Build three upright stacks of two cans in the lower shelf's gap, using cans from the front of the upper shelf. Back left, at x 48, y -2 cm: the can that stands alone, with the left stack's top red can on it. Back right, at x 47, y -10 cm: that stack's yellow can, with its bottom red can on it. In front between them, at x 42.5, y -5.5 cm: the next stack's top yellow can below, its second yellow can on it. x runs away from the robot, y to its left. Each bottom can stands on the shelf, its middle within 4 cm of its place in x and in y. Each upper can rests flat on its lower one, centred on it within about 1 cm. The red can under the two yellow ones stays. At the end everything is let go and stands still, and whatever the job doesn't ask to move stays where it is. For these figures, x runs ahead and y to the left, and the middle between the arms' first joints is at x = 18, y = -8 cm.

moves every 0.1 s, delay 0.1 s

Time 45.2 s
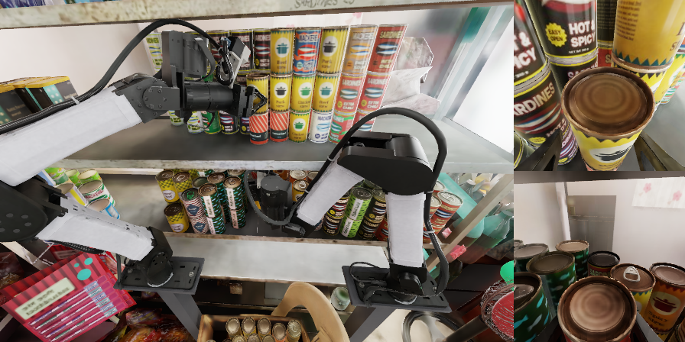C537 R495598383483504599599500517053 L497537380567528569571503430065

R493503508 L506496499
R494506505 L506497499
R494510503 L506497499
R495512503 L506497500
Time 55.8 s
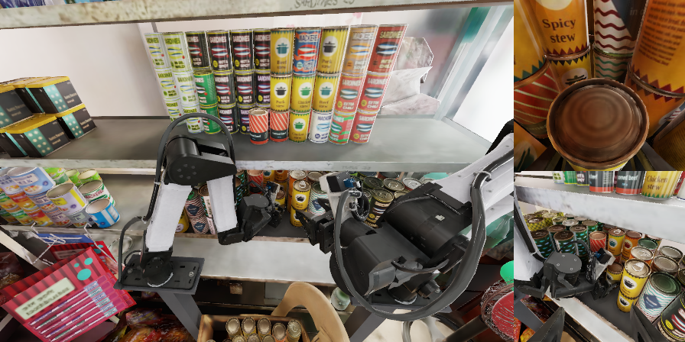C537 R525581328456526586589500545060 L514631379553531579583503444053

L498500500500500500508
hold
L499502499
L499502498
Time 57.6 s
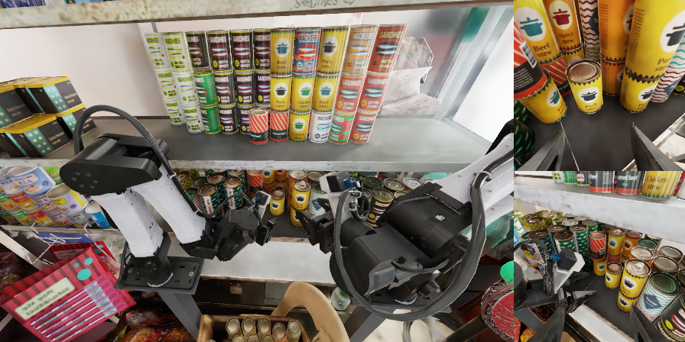C537 R525581328456526586589500545060 L503618353554534577580509441060

L486479478500496493500
L483481474500497495500
L487476473499498493500
L490464474499497489500
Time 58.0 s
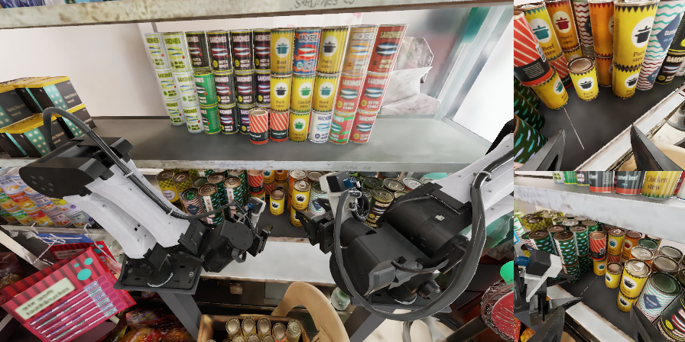C537 R525581328456526586589500545060 L498615344554534577579512440060

L491456472499498489500
L492440474498500486500
L493429478496501485500
L495421486495503485500
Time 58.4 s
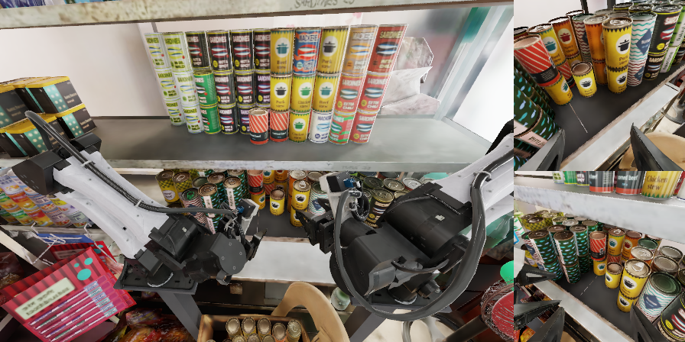C537 R525581328456526586589500545060 L494602335556533576576515437060

L497419492495504487500
L496420497497506490500
L496422497498508495500
L495425498500510498500
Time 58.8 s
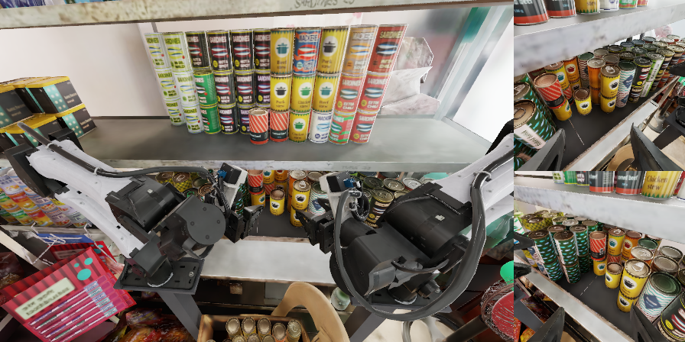C537 R525581328456526586589500545060 L492576334562529573575504434060

L496426498499511499500
L490435510500511501500
L485442522500509501500
L482465530500508502500
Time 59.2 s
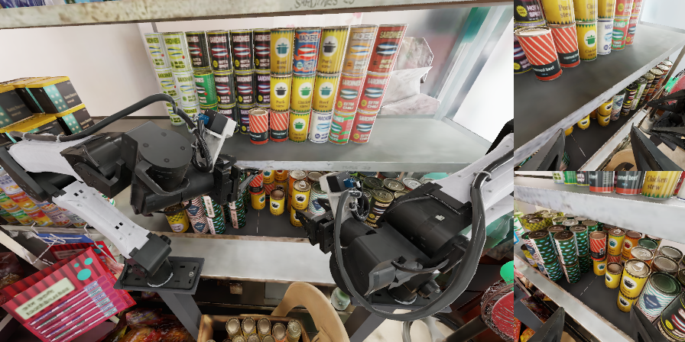C537 R525581328456526586589500545060 L489553339567528569572501431060

L484483530501508503500
L492496516501510503500
L497504511501511504500
L499510511500510503500
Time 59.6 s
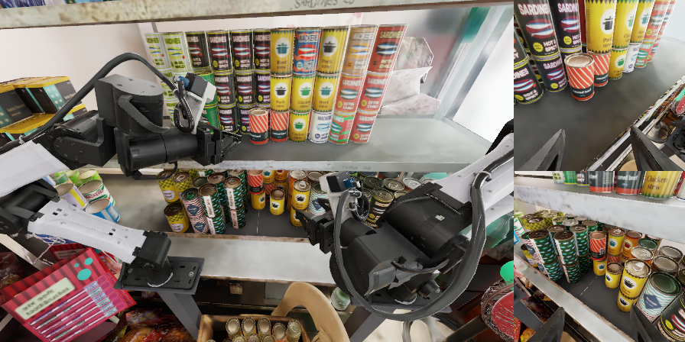C537 R525581328456526586589500545060 L482547351565527571573501432060

L498513511500509503500
L500512506499510502500
L502511503499510502500
L502509502499509501500
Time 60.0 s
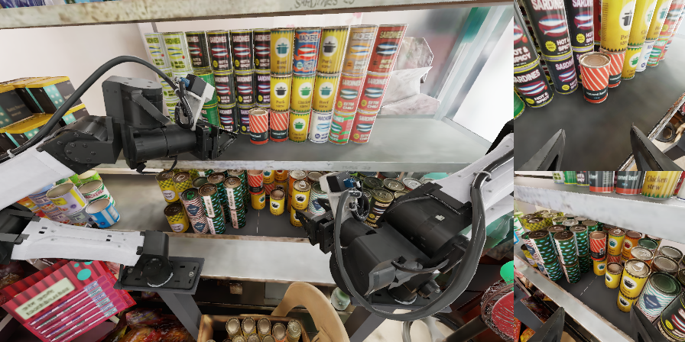C537 R525581328456526586589500545060 L479549358564528572574502433060

L503508500499508501500
L503507499499507500500
L503505496500507500500
L502505497500506500500
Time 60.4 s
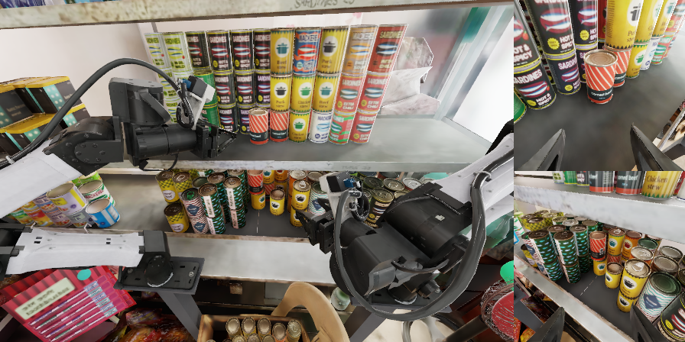C537 R525581328456526586589500545060 L479551361565529570573503431060

L501504499500505500500
L500505501499504499500
L500505500499504499500
L502505496499505500500
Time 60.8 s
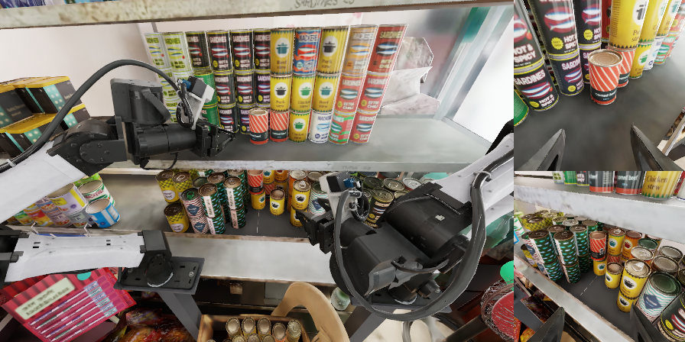C537 R525581328456526586589500545060 L478551363565529570573503431060

L503504494499505500500
L503503494499504500500
L502503495500504499500
L502503495500503499500
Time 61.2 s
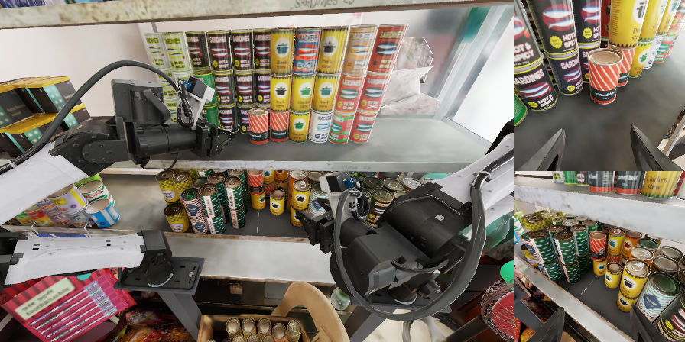C537 R525581328456526586589500545060 L478551363566529569572503430060

L501503495499503500500
L501502495
L501501496
L500501497
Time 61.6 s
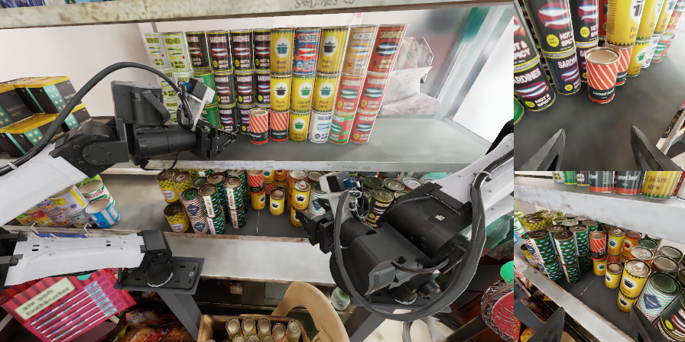C537 R525581328456526586589500545060 L478552362568528568570502429060

hold
hold
hold
hold
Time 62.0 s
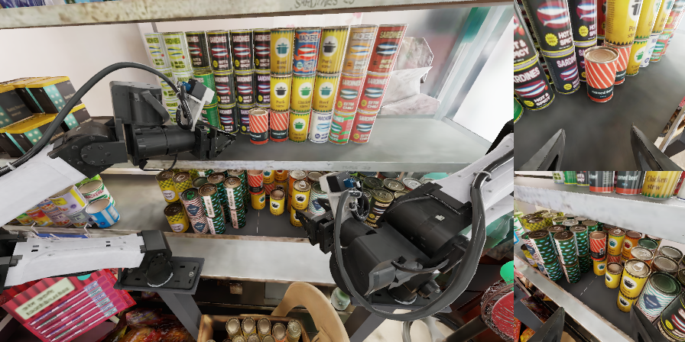C537 R525581328456526586589500545060 L478552362568529568570502429060

hold
L506501506500500500507
L513503512500500500507
L524506520
L529512527
L528514527
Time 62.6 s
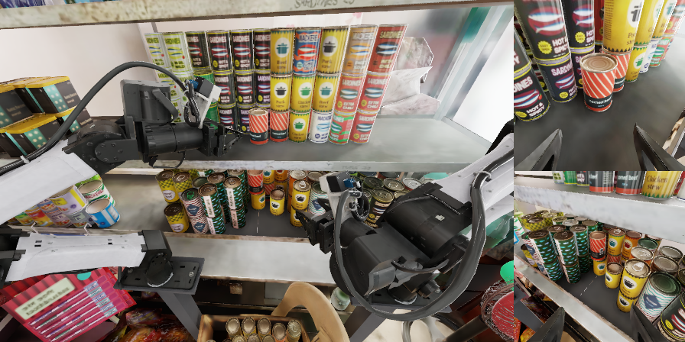C537 R525581328456526586589500545060 L485552366569528567570501428067

L526513525
L522510522
L518508519
L514506516
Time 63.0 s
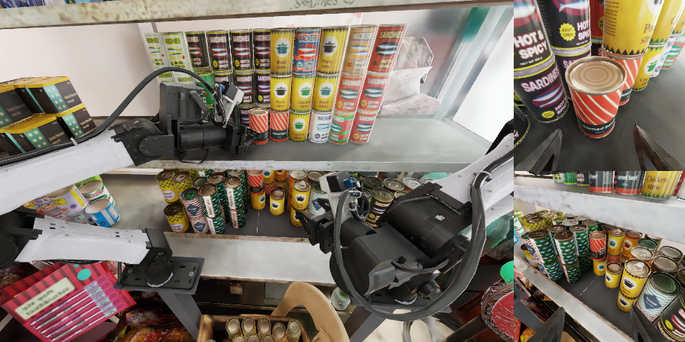C537 R525581328456526586589500545060 L493557374568531567570502428067

L511504514
L508502511
L506501509
L506499509
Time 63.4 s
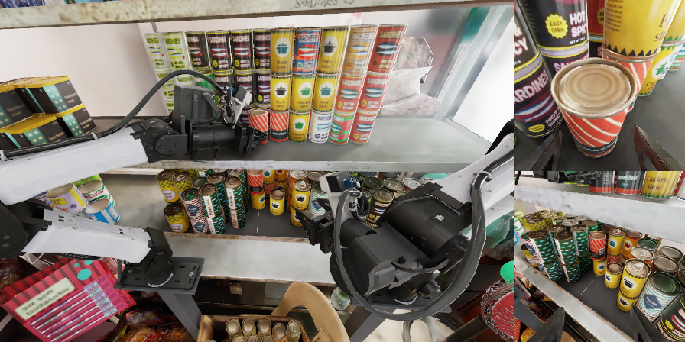C537 R525581328456526586589500545060 L497559377568531566569502428067

L506499510
L506499510
L506498510
L506497509
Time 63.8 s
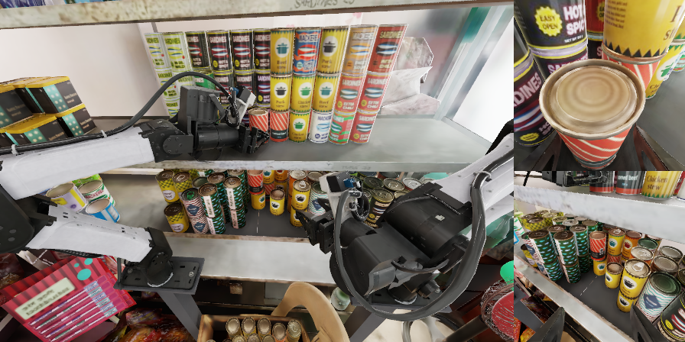C537 R525581328456526586589500545060 L498560378568532566569502428067

L503495508
L501494506
L500492505502499498500
L501492504502499498500
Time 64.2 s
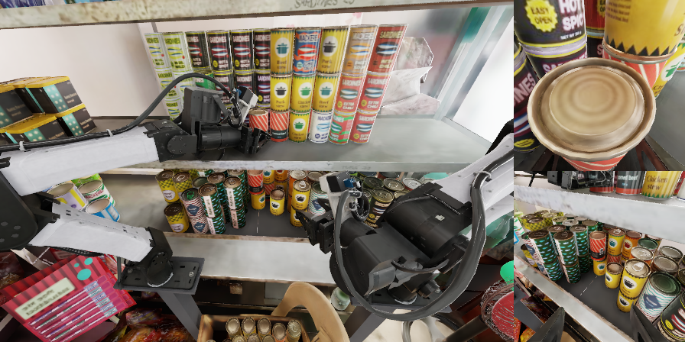C537 R525581328456526586589500545060 L499561379568532566569502428067

L501493504
L500493504
L500495504
L500495503
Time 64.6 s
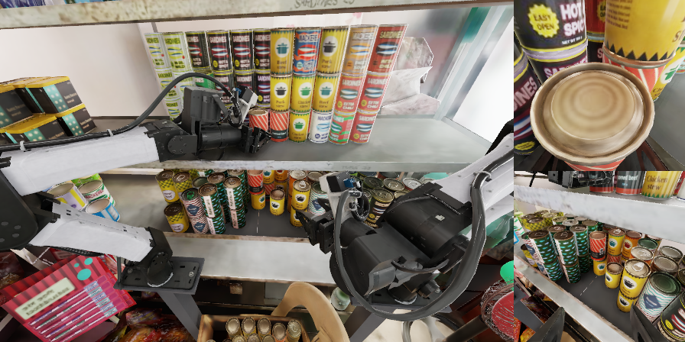C537 R525581328456526586589500545060 L499561380568531566570502428067

L500495502
L500495501
L500494501
L500496501
